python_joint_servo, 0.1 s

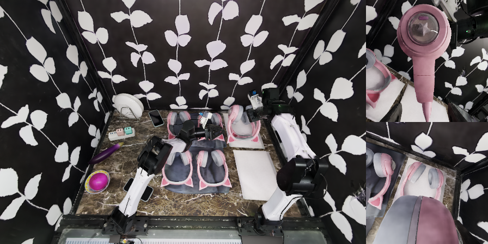R joints -1 102 102 -48 4 -22, 482 -329 266, 66 -8 -74, 21 -93 29, 58. L joints -36 141 93 60 50 -47, 420 -155 195, 6 -99 13, -79 3 61, 60. Camera -109 58 897, 64 -1 -77, 0 -100 2
right.servo_j([-0.018, 1.785, 1.773, -0.832, 0.065, -0.379])
right.gripper.move(0.058)
left.servo_j([-0.620, 2.460, 1.628, 1.039, 0.869, -0.813])
left.gripper.move(0.060)

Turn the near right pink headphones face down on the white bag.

right.gripper.move(0.017)
left.servo_j([-0.656, 2.496, 1.712, 0.987, 0.809, -0.807])
